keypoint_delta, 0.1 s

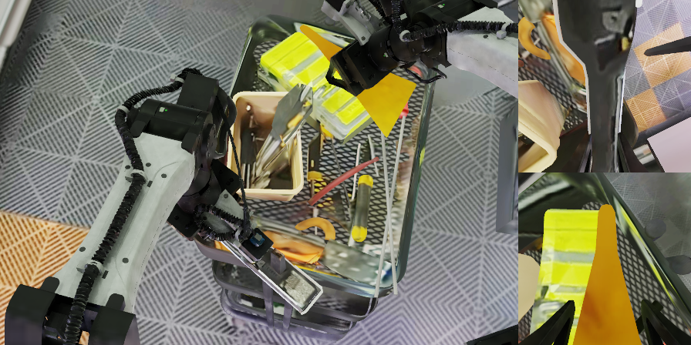R 139 778 480, -41 87 27, 72 13 69, 68. L -62 768 223, 16 98 -12, -66 2 -75, 25. Camera 859, 0 93 36, 100 0 0

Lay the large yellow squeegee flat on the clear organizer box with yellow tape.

R500502500531507526472497469 L499501497517499513484501476
